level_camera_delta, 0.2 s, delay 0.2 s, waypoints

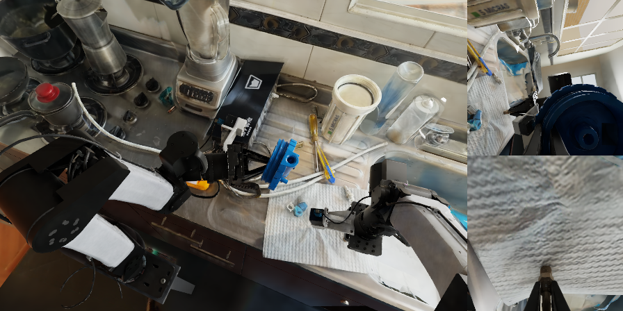R 274 671 146, 0 100 -1, 27 1 96, 13. L 73 530 268, 100 1 6, 2 -98 -19, 10. Camera 706, 0 88 48, 100 0 0

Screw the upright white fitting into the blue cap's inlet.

R500490500500500500487 L500500500500500501490
